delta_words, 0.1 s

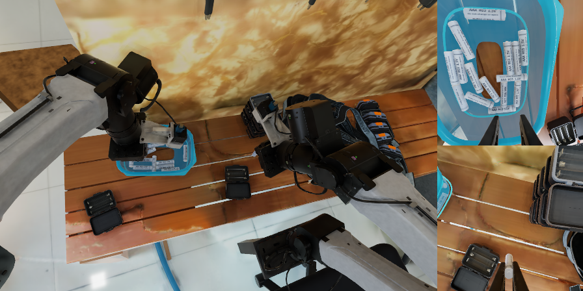R 184 517 215, -26 87 43, 88 3 48, 10. L -97 549 201, 12 99 -7, 6 -8 -99, 24. Camera 615, 15 91 39, 99 -16 0

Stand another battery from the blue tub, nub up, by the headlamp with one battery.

R right 4 down 2 away 1 tipaway 1 cw 1 tipright 1 close 5 L left 7 up 3 near 7 tipnear 2 cw 1 tipleft 1 open 1
